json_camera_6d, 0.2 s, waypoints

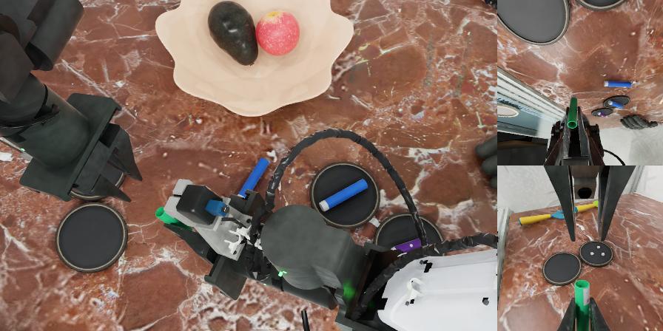R -77 63 646, -86 -24 46, 41 -86 31, 14. L -126 20 607, 47 48 74, 40 -86 30, 23. Camera 718, -1 -35 -94
{"right": {"position": [-0.077, 0.063, 0.646], "rotation": [-0.314, -0.457, -0.832, 0.412, -0.855, 0.314], "gripper": 0.014}, "left": {"position": [-0.126, 0.020, 0.607], "rotation": [-0.787, -0.157, 0.597, 0.402, -0.864, 0.303], "gripper": 0.023}}

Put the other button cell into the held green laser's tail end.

{"right": {"position": [-0.077, 0.063, 0.646], "rotation": [-0.314, -0.457, -0.832, 0.412, -0.855, 0.314], "gripper": 0.007}, "left": {"position": [-0.129, 0.024, 0.609], "rotation": [-0.789, -0.148, 0.596, 0.408, -0.852, 0.329], "gripper": 0.023}}
